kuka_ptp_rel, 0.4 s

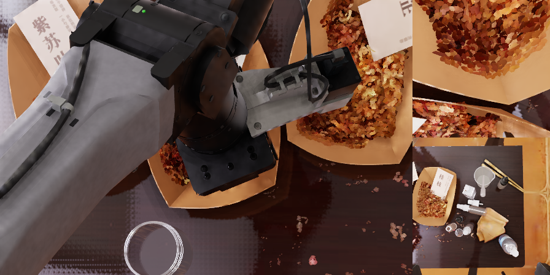R joints -13 76 100 -85 -6 -12, 273 -272 319, 47 1 -88, 1 -100 -1, 92. L joints -22 111 76 -56 0 44, 318 103 35, -2 2 -100, -92 -39 2, 34. Camera 173 -61 752, 20 25 -95, 5 -97 -25

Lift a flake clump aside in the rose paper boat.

L: PTP_REL {A1 0.01, A2 -0.02, A3 -0.05, A4 0.10, A5 0.00, A6 0.01}
L: GRIP(34.0)
